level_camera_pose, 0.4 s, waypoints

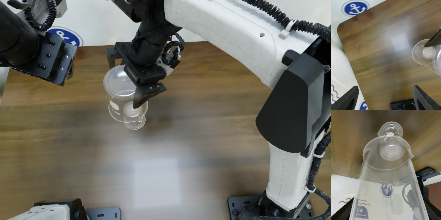R -72 445 266, -42 86 -28, 59 2 -81, 87. L -203 350 257, -5 94 34, 96 14 -26, 80. Camera 608, 3 90 43, 100 -3 0
R482611316458586472559502419087 L449588314495594534596514474080

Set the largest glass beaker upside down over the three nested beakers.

R483624316460587470559500419078 L449587314495594534596515474080
